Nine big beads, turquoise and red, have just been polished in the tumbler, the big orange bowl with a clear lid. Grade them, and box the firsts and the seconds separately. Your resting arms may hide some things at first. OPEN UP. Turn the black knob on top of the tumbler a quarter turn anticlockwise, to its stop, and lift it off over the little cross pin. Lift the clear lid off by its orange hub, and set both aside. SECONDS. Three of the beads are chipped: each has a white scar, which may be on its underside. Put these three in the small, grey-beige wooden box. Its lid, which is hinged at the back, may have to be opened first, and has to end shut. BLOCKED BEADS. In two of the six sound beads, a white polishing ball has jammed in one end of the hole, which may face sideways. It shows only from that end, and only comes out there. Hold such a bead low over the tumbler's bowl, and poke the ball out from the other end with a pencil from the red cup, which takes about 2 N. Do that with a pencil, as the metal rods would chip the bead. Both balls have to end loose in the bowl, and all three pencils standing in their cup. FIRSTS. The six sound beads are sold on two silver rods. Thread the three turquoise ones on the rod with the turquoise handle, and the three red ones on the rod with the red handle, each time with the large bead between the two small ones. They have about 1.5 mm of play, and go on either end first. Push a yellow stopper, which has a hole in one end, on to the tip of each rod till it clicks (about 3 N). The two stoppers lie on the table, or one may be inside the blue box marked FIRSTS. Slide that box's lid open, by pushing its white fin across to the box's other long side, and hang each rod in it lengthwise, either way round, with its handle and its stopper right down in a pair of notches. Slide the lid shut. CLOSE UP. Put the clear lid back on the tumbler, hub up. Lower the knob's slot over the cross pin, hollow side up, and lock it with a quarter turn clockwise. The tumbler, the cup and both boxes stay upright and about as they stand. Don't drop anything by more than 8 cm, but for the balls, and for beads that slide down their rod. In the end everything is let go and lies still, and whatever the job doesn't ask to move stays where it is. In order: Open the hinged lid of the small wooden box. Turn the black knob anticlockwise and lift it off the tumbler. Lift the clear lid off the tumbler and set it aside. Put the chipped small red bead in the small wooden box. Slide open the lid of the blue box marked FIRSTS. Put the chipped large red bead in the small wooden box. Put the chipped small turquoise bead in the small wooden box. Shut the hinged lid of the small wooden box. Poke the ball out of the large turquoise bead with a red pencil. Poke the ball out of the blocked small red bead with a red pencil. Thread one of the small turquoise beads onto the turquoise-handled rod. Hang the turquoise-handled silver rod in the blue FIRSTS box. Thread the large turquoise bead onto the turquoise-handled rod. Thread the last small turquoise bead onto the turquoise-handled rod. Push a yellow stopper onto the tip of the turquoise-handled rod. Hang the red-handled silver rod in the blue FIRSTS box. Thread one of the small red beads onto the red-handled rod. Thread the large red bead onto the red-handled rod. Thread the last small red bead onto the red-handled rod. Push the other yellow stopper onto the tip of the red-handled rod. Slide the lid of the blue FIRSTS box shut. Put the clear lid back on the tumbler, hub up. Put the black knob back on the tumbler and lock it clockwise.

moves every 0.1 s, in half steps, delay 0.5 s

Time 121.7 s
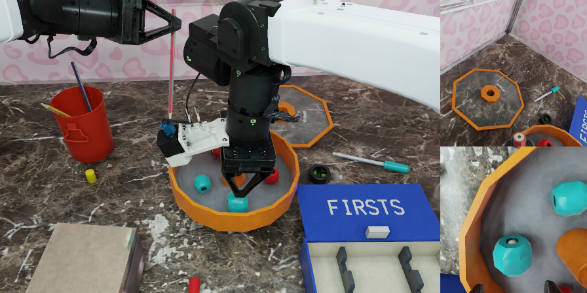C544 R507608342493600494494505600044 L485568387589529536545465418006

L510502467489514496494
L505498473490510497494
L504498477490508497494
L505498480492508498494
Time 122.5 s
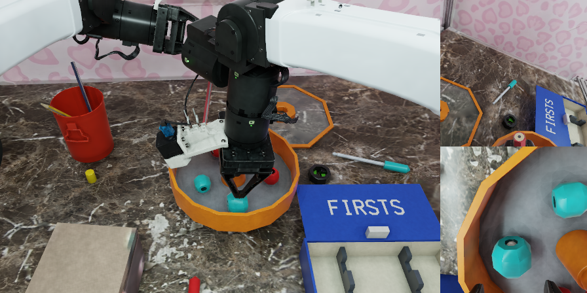C544 R507608342494600495493505600044 L500572384597522504513459410006

L503494499
L500494500
L499496502
hold
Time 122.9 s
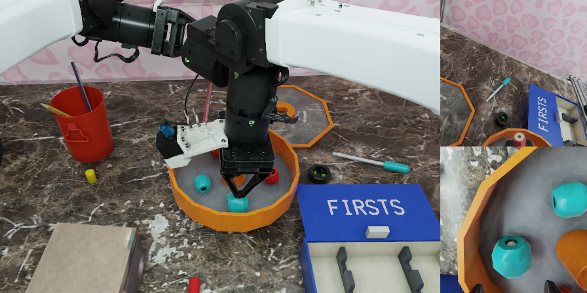C544 R507608342494600495493505600044 L500572382598521501511456411006

hold
hold
R500516500501496503500
R499530497501492503500
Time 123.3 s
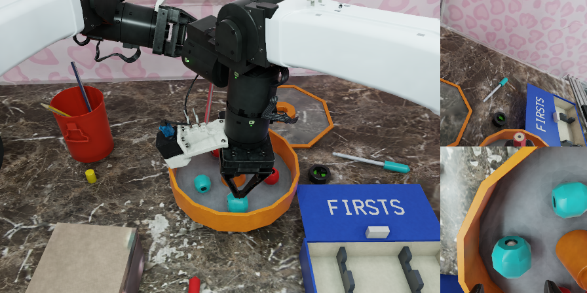C544 R507608342494600495493505600044 L501572382598521501510455411006

R502530497501494503500
R504528493499494502500
R501522494
R502522492
R503518490
R502514492
R500510493
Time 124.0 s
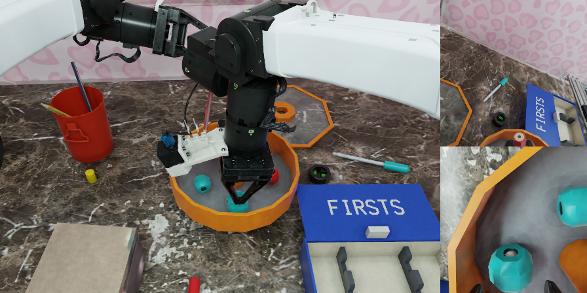C544 R507612342494600495491505599044 L501572382598521501510455411006

R500510493
R501512491
R501510491
R503506490
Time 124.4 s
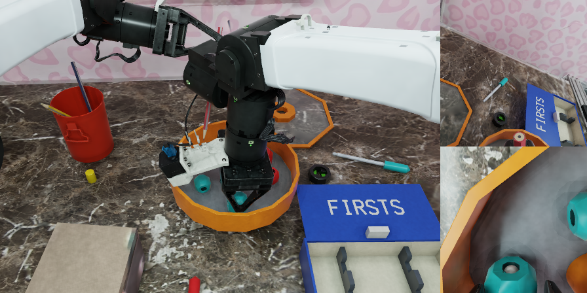C544 R507617342494600495489505599044 L501572382598521501510455411006

R502500492
R503498490
R504498489
R506498490
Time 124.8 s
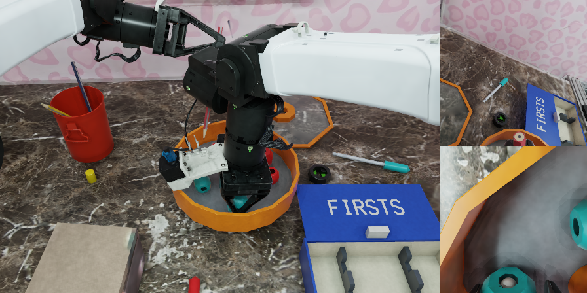C544 R507619342494600495489504599044 L501572382598521501510456411006

R503496490
R501490494
R499488497
R499490497
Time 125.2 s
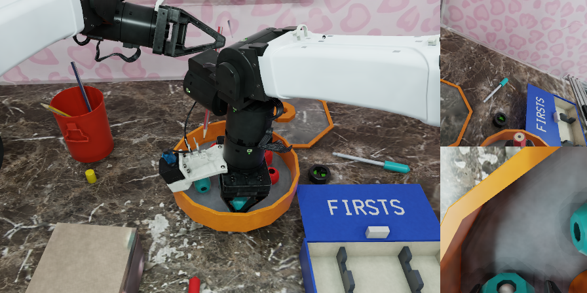C544 R506620342493600496489504599044 L501572382598521501510456411006

hold
hold
hold
hold
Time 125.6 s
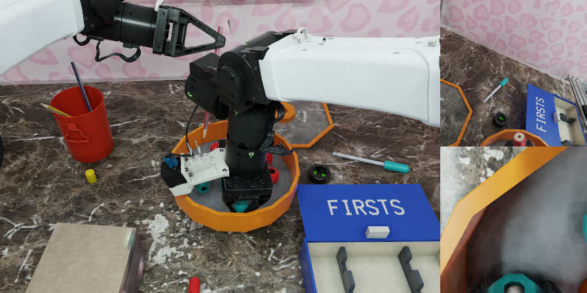C544 R507620341493600495489505599044 L501572382598521501510456411006

R500502500499500497479
R500502500499500497479
R500502500499500497488
R502502501499500497489
R502502501499500497489
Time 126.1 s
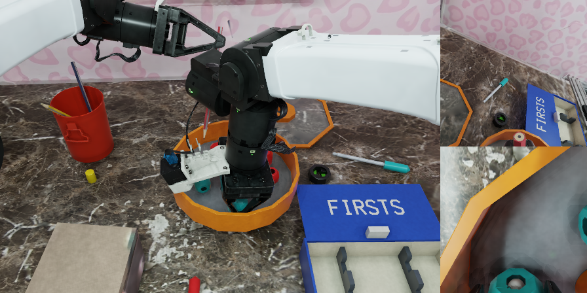C544 R507619341492600495489504599044 L501572382598521501510456411006

R502502501499500497489
hold
R500502504
R502504501
R506506497498500496490
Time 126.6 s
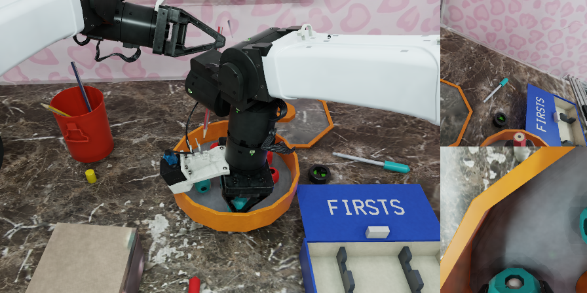C544 R507619341492600495489504599034 L501572382598521501510456411006

R513482494496500495490
R518458492493500491490
R517438498497500494490 L499502497498500499494
R517430503500500496490 L499504495496500500494
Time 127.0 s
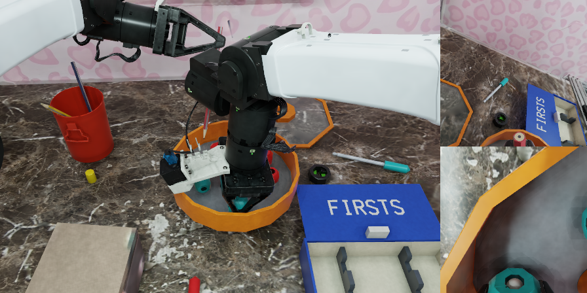C544 R507618340493600495489505599034 L501572382598521501510456411006

R517450503506492490490 L507488481492502502494
R515462502512486484490 L515472467486506504494
R510474499524472475490 L527454453486508504494
R504484493534460466490 L540440444491512504494
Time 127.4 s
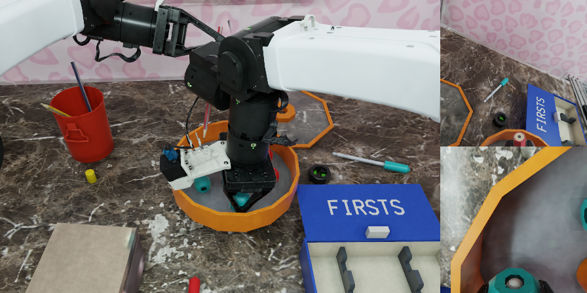C544 R507614340494600494489505599034 L501572382598521501510456411006

R499488486542450460490 L546460441491514504494
R498482487546446457490 L547478444494514503494
R500478488549446457490 L545516447493514505494
R501470491552446459490 L544540449493512505494
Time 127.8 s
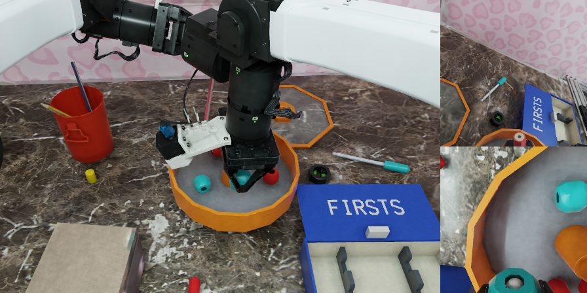C544 R507605341496600498486501599034 L501569381598522500510454412006

R500462493554446460490 L538558451491512504494
R497458494554444462490 L533566455491510504494
R493454496556444463490 L521544473495506501494
R493456496554444462490 L511524485497504501494
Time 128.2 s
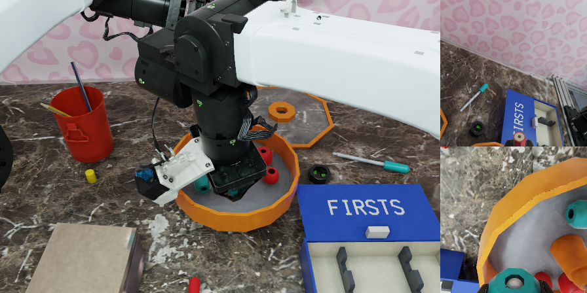C544 R504604336512598516460490591034 L509561373597522493504454411006

R490456494554446462490 L503504495
R486456492553446464490 L500500496
R494464487545454471490 L500500496
R499470486537462476490 L500500496
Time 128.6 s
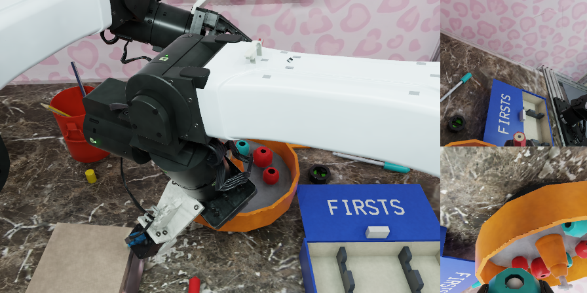C544 R501602330522589541432484571034 L514569365596524486500449414006

R505472499527478486490 L500500496
R506472510520488493490 L500500496
R507474516516496500490 L500500496
R510476515513498501490 L500500496
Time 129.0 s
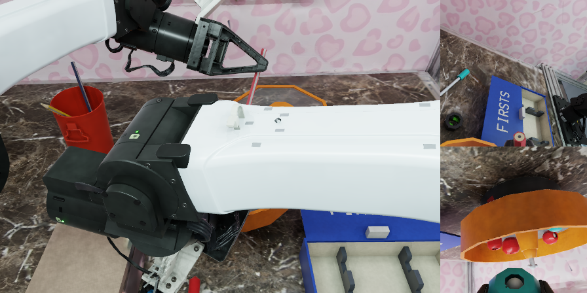C544 R498600325521574564411487544034 L515571364596524485500448415006

R512478514512500500490 L500500496
R511480513512500500490 L500500496
R510482511509500501490
R508490507 L502502497
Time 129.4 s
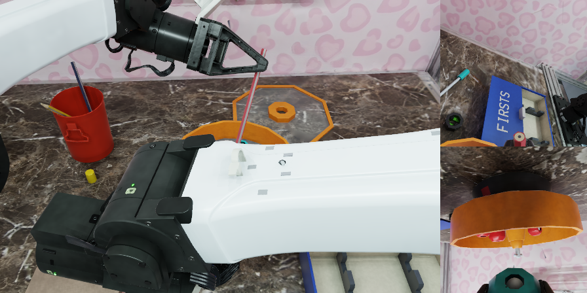C544 R497599322517566573405491531034 L515571364596524485500448414006

R502496504 L501504498
L501504498
L501504498
L501504498
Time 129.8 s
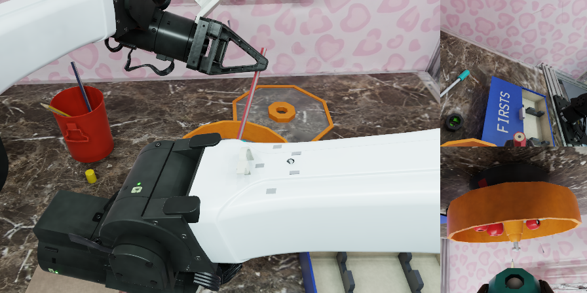C544 R497597323516564575405489530034 L515570364596524485500449414006

hold
hold
hold
hold
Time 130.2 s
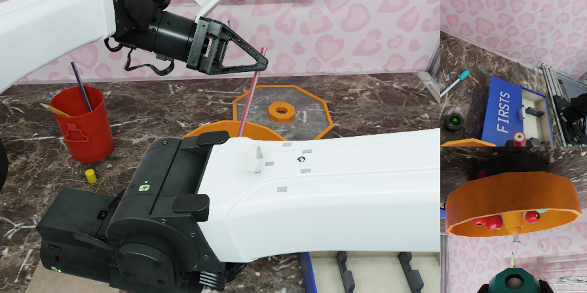C544 R498596323516562577405488529034 L515570364596524485500449414006

R500514521
R497526540501498503490
R504540556
R507544555499498502490
R497524537
R492516530500496507490
R492516525501496505490
R498520524
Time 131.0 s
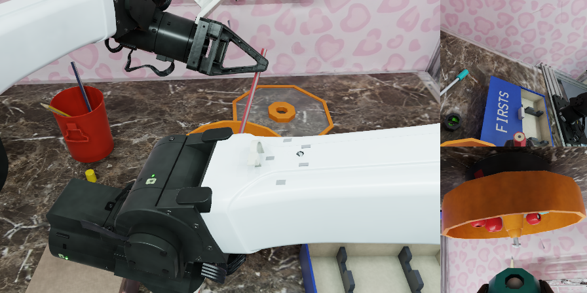C544 R499599327517562577405489530034 L515570364596524485499448414006

R499516522
R497512521
R494508518
R494508515
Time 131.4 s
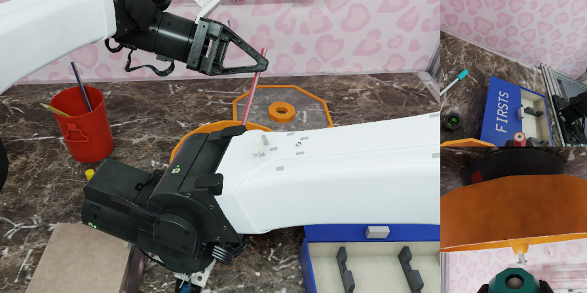C544 R501604335518562577405490531034 L515570364596524485499448414006

R496508511
R496502511
R497494512
R495494509
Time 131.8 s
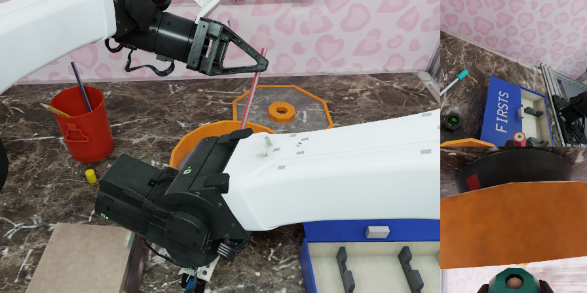C544 R503607338519561577405490531034 L515570364596524485499448414006

R494494503497498505490
R491494499497498505490
R490494497497498505490
R490494497496498507490
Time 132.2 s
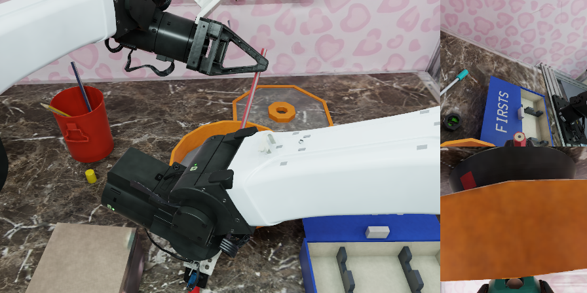C544 R503608341518561577405490530034 L515570364596524485499448414006

R490494497497498505490
R490494497497498505490
R491492499
R493492500
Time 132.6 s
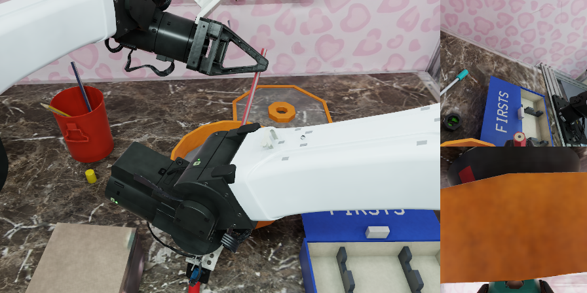C544 R504608342519560577405491531034 L515570364596524485499448414006

R496492500
R498496499
hold
hold
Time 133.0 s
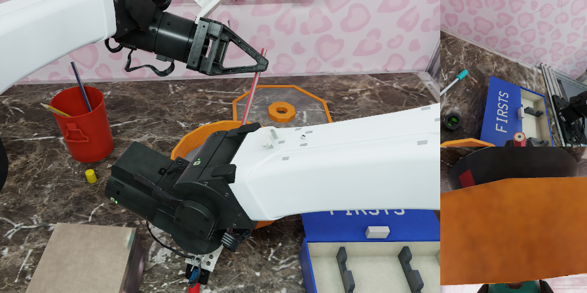C544 R503608342518562577405490530034 L515570364596524485499448414006

hold
R501500503
R501498505
R503496506
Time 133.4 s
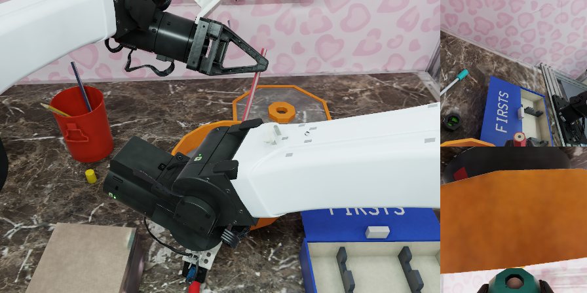C544 R503607342517562577405489530034 L515570364596524485499448414006

R504496509
R506494510
R506492510
R505488507
R503486506
R504484509
R506484510
R507486509
